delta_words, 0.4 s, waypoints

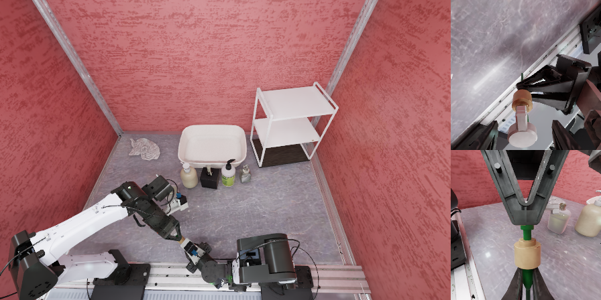R -156 796 203, -76 14 63, 63 -7 77, 10. L -187 737 219, 43 87 -26, 71 -50 -50, 57. Camera 898, 0 77 64, 100 0 0

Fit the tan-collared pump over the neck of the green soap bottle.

R close 6 L right 12 down 26 near 1 tipaway 2 tipleft 1 close 5
